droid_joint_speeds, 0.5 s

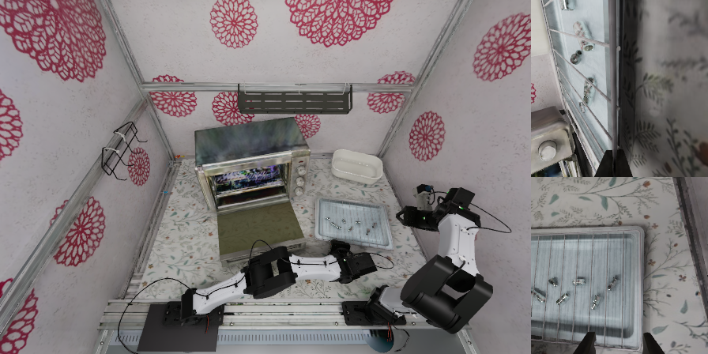R joints -40 77 62 -51 -24 -23, 279 -447 168, 56 8 -82, -13 -97 -18, 37. L joints -78 147 114 -31 -51 33, 243 -218 27, 83 -12 -55, -54 9 -83, 4. Camera -125 51 886, 64 1 -77, 0 -100 -1

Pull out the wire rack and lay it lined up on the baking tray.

[0.00, 0.00, 0.00, 0.00, 0.00, 0.00, 0.59, 0.00, 0.01, 0.02, -0.01, 0.01, 0.00, 0.72]
